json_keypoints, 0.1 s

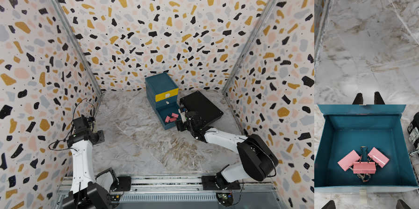R 355 -108 121, 73 31 -62, 39 -92 0, 65. L 214 398 163, 44 12 -89, 26 -96 0, 11. Camera -123 51 877, 64 0 -77, -1 -100 -1
{"right": {"points": [268.1, -144.3, 195.1, 338.7, -68.4, 121.2, 371.6, -146.7, 121.1]}, "left": {"points": [161.5, 383.2, 270.3, 218.1, 382.5, 163.3, 209.9, 412.7, 163.4]}}

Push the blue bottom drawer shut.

{"right": {"points": [259.5, -143.3, 179.9, 342.4, -59.9, 131.3, 376.4, -138.2, 129.9]}, "left": {"points": [161.4, 383.1, 270.2, 218.0, 382.8, 163.3, 210.0, 412.2, 163.3]}}
